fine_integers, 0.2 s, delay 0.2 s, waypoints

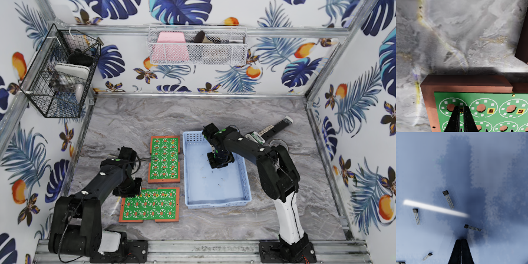R 345 -72 16, 1 -2 -100, 27 -96 2, 2. L 209 287 37, -1 1 -100, 2 -100 -1, 6. Camera -110 43 981, 55 -2 -84, 0 -100 2
34536,-7177,1580,30904,4193,117,219,20873,28674,3656,-31344,-353,205,568

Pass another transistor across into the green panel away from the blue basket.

34160,-5910,6386,32258,3041,-585,0,20802,28241,7500,-31340,-474,389,1610
